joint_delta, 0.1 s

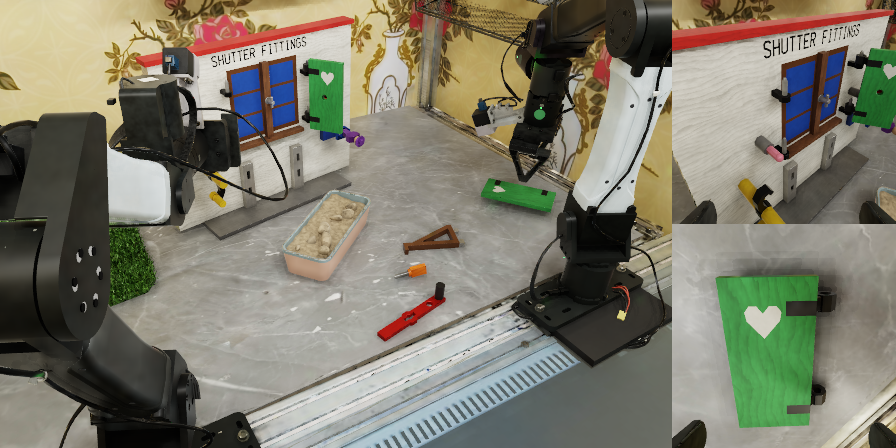R joints -28 90 61 -57 1 -61, 248 -431 85, 5 -5 -100, 57 -82 7, 87. L joints -26 64 29 28 6 1, 335 129 243, 85 -52 -12, -52 -85 1, 75. Camera -355 291 545, 73 -39 -56, -47 -88 0

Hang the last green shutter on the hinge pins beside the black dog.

R501501497489500501501 L498495501502498501499
